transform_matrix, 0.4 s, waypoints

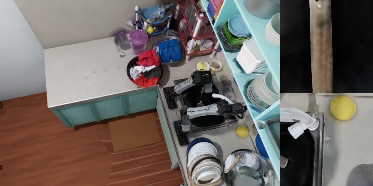R 283 -196 463, 48 1 -88, 3 -100 0, 92. L 308 130 23, 7 17 -98, 91 -42 -1, 50. Camera -430 -580 1964, 10 42 -90, 97 -23 0
right matrix: 0.878 0.025 0.477 0.283 0.023 -1.000 0.011 -0.196 0.478 0.001 -0.879 0.463; gripper: 0.092
left matrix: 0.414 0.908 0.067 0.308 0.892 -0.419 0.170 0.130 0.182 -0.010 -0.983 0.023; gripper: 0.050

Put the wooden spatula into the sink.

right matrix: 0.878 0.025 0.478 0.283 0.023 -1.000 0.011 -0.196 0.478 0.002 -0.878 0.463
left matrix: 0.675 0.682 0.280 0.312 0.647 -0.730 0.218 0.159 0.353 0.034 -0.935 0.177
